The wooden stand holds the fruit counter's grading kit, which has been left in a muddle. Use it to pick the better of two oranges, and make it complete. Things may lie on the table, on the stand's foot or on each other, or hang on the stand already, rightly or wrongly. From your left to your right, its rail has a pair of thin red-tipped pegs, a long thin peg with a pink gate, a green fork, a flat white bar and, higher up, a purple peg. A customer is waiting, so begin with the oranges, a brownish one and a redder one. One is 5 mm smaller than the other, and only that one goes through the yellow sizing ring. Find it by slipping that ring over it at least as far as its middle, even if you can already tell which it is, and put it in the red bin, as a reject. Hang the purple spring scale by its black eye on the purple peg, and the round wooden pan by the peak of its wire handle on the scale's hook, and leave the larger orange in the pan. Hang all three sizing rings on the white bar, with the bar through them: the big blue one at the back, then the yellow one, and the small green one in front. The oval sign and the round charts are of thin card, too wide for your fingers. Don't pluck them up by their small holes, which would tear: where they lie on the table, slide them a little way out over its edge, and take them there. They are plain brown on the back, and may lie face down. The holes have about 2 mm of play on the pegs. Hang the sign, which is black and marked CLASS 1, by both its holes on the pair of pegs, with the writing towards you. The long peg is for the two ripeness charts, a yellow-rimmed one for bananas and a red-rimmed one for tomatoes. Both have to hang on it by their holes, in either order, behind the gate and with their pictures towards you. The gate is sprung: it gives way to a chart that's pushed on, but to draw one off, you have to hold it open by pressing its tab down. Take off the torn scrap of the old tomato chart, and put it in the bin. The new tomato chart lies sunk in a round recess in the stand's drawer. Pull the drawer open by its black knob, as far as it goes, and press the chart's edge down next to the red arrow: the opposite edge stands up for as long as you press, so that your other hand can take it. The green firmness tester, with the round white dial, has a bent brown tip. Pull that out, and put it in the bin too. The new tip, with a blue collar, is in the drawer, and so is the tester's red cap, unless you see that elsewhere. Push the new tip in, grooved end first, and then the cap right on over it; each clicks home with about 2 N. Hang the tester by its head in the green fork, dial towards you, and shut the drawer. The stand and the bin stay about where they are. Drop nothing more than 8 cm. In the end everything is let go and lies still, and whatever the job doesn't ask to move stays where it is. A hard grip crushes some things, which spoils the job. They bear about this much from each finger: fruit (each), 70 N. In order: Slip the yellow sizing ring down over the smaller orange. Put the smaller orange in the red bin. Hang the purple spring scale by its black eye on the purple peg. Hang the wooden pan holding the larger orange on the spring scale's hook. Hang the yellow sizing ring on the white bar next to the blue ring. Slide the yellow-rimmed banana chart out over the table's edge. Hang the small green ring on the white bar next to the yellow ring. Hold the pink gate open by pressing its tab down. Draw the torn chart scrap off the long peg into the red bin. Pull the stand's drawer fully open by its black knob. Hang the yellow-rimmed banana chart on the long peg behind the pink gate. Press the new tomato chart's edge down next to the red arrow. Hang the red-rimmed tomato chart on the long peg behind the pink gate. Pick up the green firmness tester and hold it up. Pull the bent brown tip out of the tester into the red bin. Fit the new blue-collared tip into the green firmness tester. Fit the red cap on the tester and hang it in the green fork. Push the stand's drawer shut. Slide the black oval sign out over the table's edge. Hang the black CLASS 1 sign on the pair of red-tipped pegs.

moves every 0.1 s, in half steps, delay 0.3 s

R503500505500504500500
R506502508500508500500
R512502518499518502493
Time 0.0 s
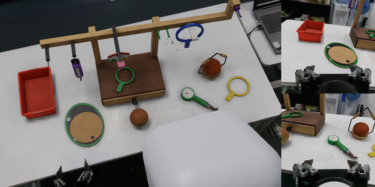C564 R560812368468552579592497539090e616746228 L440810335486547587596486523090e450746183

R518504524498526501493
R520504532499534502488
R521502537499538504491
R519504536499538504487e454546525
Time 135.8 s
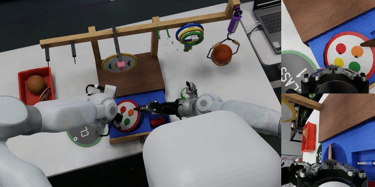C564 R493809385413547518549587509005e626729331 L475820379508597525596500472000e416685322

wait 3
L500488500
L502476501
L505456495501498496514
L506442493502496492506
L511446476506490485507
L516454463508486477500
R506496502 L519466445507486473508
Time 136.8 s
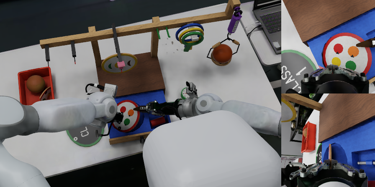C564 R493809385413547518549587509005e626729331 L476815377509596525596497473005e414682319

R514492504 L521468446508484471506
R526478505 L522468442508484469510
R531468507 L520470441508484469507e433532417
R530456510 L519474437506484471511e438538415
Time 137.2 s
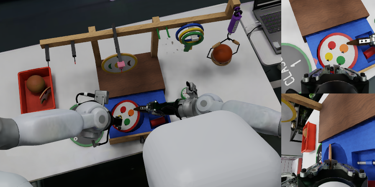C564 R493808385413547518549587509005e626729331 L480807370522592532597483482011e403681309

R526448509 L523474438507484469508
R521450508501504502496 L523470448508484469509
R516454502500508506496 L517474453507484469505
R512472493498514516496 L512472472507484469500
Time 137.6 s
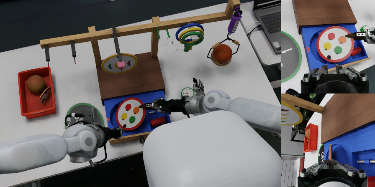C564 R498802386413547517548587508005e631724328 L484801360537583542593463491022e391686293

R509486488498518522496 L506474487507482469500
R512504478496522524496 L503472497509480467500e480534436
R511506476493524527496 L502474499509480467500e483536439
R509510474493524527496 L504472499507482467500
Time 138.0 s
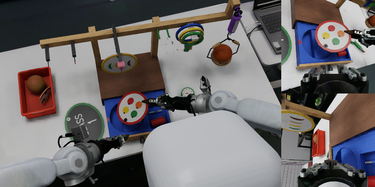C564 R501793386411539524541591505005e635721325 L488794354549570552582443498029e384691279

R509510475495526528496e503538468 L504470501507482467500
R505508472495524528496e497546466 L501474502508482469500
R505508474492524529496 L502478501507482473500
R505506481494526529496 L500486500503488480500
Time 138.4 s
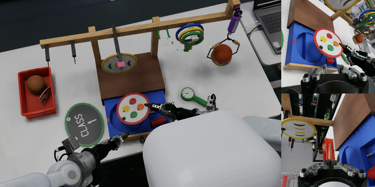C564 R503793383411521540522598496005e637725319 L489787354557552563565425504029e381697269

R506510477495526528496 L500492500501494488500
R506510477495524528496 L497496503502496494500
R506508479495524528496
R507508481495526528496
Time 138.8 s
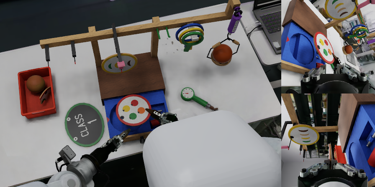C564 R504793378417504555499600491005e635735313 L490783354559539571551414506029e380701265

R506508479495524528496
R506508479493524525496
R507508483494520521496e470556442
R504504486497516518496e474546443
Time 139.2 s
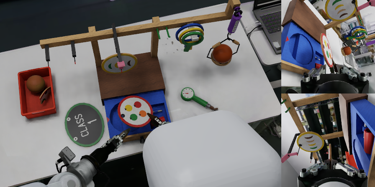C564 R505793374429490569476597490005e630746307 L490782354558538572549413506029e380702265

R508506492497518518496
R507506491497518518496
R505506491496514514496
R504506493497510510496e481524457
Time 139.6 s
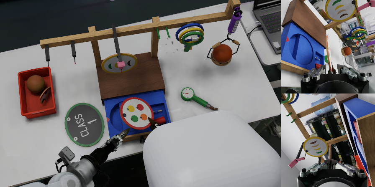C564 R506793371441482579460591491005e624756297 L490782355558538572549413506029e380701265

R505502495500508508496e481522455
R505506497498506506496
R504504501
hold
